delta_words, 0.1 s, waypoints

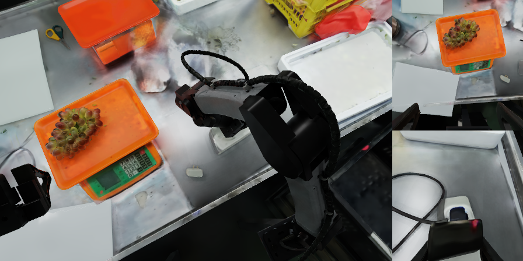R 137 645 286, 66 71 26, 45 -9 -89, 54. L -265 336 35, -19 88 44, 92 0 39, 93. Camera 729, 0 93 36, 100 0 0

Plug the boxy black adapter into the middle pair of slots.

R left 1 up 2 away 1 tipaway 1 tipright 1 close 41 L right 0
